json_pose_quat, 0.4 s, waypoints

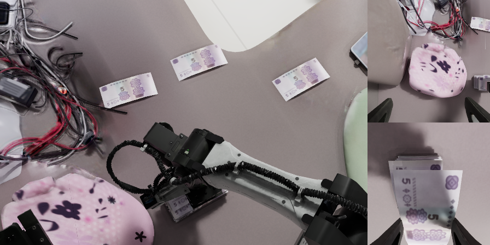R 253 -74 73, 1 -1 -100, 100 -2 1, 62. L 283 245 305, 48 -2 -88, 1 -100 2, 94. Camera 113 32 950, 29 -17 -94, -50 -87 0
{"right": {"position": [0.253, -0.074, 0.073], "rotation": [0.010, 0.715, 0.699, 0.000], "gripper": 0.062}, "left": {"position": [0.283, 0.245, 0.305], "rotation": [0.010, 0.969, 0.008, 0.246], "gripper": 0.094}}

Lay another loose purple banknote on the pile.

{"right": {"position": [0.243, -0.072, 0.066], "rotation": [0.003, 0.710, 0.704, -0.006], "gripper": 0.056}}
